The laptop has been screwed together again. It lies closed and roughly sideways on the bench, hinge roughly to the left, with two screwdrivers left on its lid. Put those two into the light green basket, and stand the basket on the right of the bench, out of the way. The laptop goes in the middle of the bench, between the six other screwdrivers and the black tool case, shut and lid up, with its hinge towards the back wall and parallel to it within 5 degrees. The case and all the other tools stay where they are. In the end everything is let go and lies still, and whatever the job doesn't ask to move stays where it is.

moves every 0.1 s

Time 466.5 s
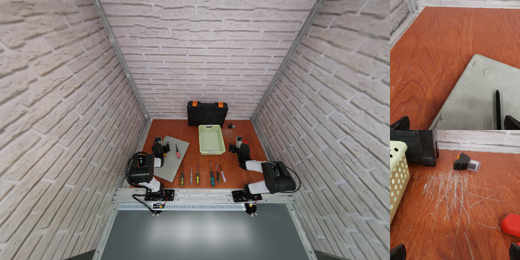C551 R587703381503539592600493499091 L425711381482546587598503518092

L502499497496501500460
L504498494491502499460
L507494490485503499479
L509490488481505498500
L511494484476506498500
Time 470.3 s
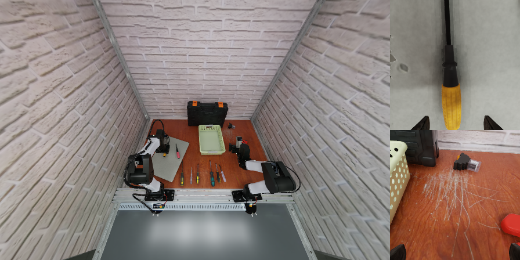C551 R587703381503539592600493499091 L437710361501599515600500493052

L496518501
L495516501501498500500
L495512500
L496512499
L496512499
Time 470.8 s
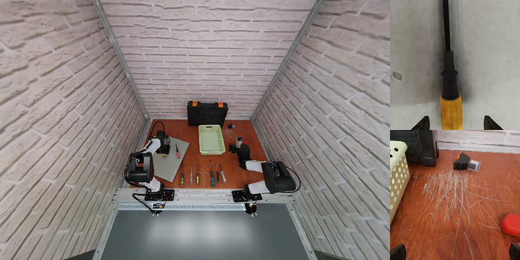C551 R587703381503539592600493499091 L437713362501599516600500493052

L496514499
L496513498
L496511498
L496508497
L496506497
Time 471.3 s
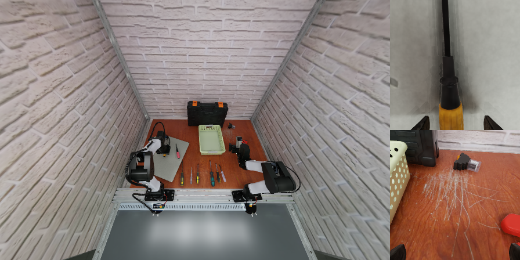C551 R587703381503539592600493499091 L437715363501599516600500493052

L496506496
L496506496
L496506496
L496505496499498500495
L497503498500498500495
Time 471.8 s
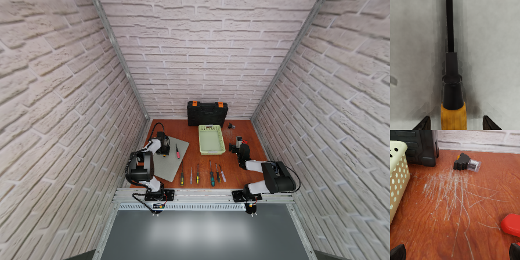C551 R587703381503539592600493499091 L436716362501599516600500494049

L499502499500499500490
L500501500500499500490
L500500500500500500490
L500500500500500500490
L500500499500500500490
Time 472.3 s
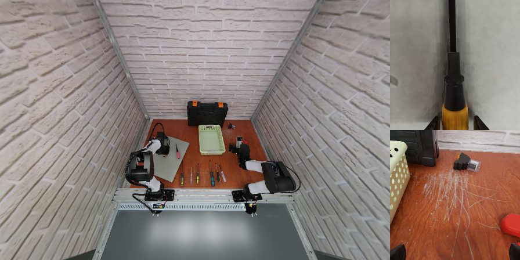C551 R587703381503539592600493499091 L436717362501599516600500494033

L500500500500500500490
L500500500500500500490
L500500499500500500490
L500500499500500500490
L500500499500500500495
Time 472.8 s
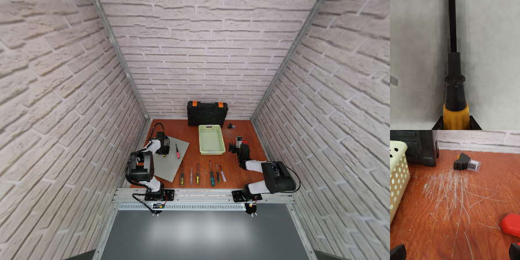C551 R587703381503539592600493499091 L436717362501599516600500494022

L500500499500500500495
L500500499500500500495
L500500500500500500505
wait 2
L508489501
L516478503
L530461507501499499500
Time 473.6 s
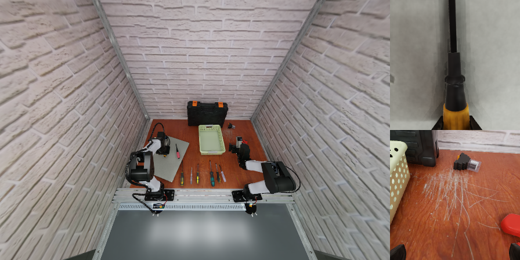C551 R587703381503539592600493499091 L438716361501599514600499495022

L541445514503499499500
L544445516505498499500
L541454511504497499500
L537465505501496499500
L523476501500496500500
